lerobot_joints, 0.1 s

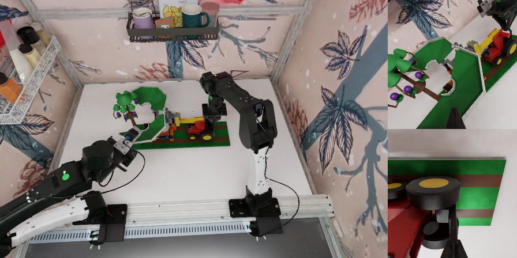R joints 21 117 101 -75 1 21, 365 -163 113, -1 0 -100, 0 -100 0, 7. L joints -57 33 36 -27 -29 15, 201 144 256, 84 -40 -36, -53 -73 -43, 0. Camera -193 -48 893, 55 -3 -83, -4 -100 0
{"right_j1.pos": 21.3, "right_j2.pos": 116.9, "right_j3.pos": 101.2, "right_j4.pos": -74.6, "right_j5.pos": 0.6, "right_j6.pos": 21.1, "right_grip.pos": 7, "left_j1.pos": -57.3, "left_j2.pos": 32.7, "left_j3.pos": 35.6, "left_j4.pos": -26.7, "left_j5.pos": -29.3, "left_j6.pos": 14.8, "left_grip.pos": 0}

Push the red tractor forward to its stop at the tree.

{"right_j1.pos": 23.8, "right_j2.pos": 117.6, "right_j3.pos": 102.4, "right_j4.pos": -73.9, "right_j5.pos": 0.0, "right_j6.pos": 23.7, "right_grip.pos": 0, "left_j1.pos": -57.3, "left_j2.pos": 32.7, "left_j3.pos": 35.6, "left_j4.pos": -26.7, "left_j5.pos": -29.3, "left_j6.pos": 14.8, "left_grip.pos": 0}
